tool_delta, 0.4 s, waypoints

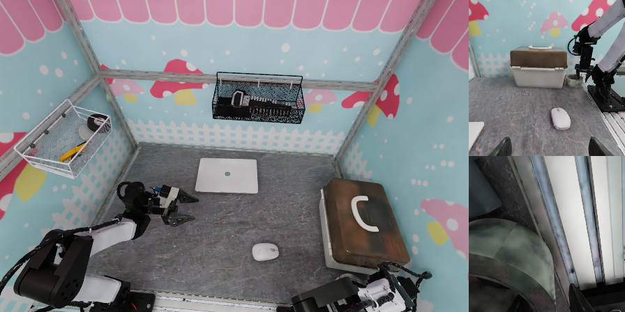R 388 838 95, 0 100 1, -36 1 -93, 36. L -129 644 340, 100 0 -8, -8 -1 -100, 64. Camera 874, 1 74 67, 100 -1 0

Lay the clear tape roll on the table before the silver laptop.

R500499500500500498464 L501499499500500500501
